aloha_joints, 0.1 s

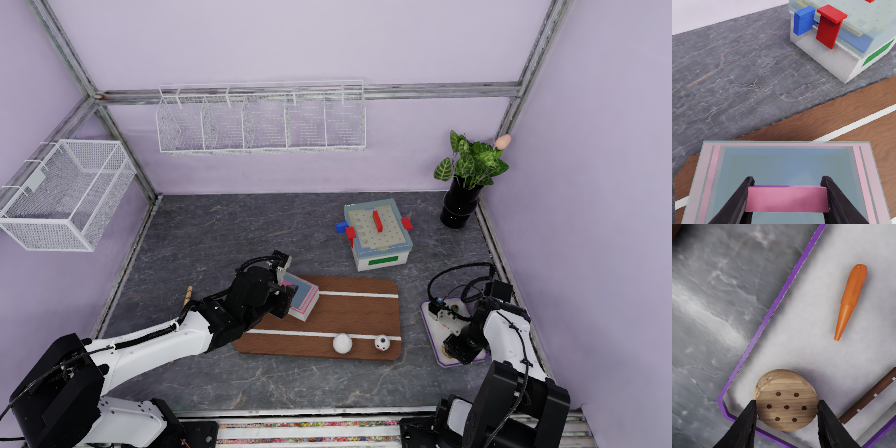R joints -25 71 37 -51 -10 -66, 187 -357 28, 15 14 -98, 65 -76 -1, 43. L joints -42 81 43 1 -13 -9, 315 60 119, 71 -37 -60, -47 -88 0, 46. Camera -118 -63 881, 64 -1 -77, -2 -100 -1
[-0.741, 1.413, 0.745, 0.018, -0.223, -0.155, 0.50, -0.438, 1.243, 0.646, -0.886, -0.183, -1.150, 0.47]

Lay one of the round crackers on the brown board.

[-0.664, 1.501, 0.801, 0.046, -0.191, -0.124, 0.01, -0.438, 1.243, 0.646, -0.886, -0.183, -1.150, 0.00]
